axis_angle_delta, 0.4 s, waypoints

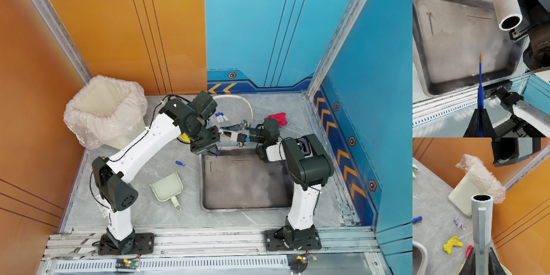R 385 -68 189, 20 98 4, 68 -17 72, 14. L 254 -35 246, -8 -49 -87, 12 -87 48, 5. Camera -120 -8 912, 55 1 -84, -2 -100 -2

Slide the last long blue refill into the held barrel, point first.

right position: -3.2 3.6 -3.2; rotation: -0.30 0.30 0.91 6.3; gripper: 0.0
left position: -1.5 2.2 2.6; rotation: -0.07 0.48 0.87 9.7; gripper: 0.0
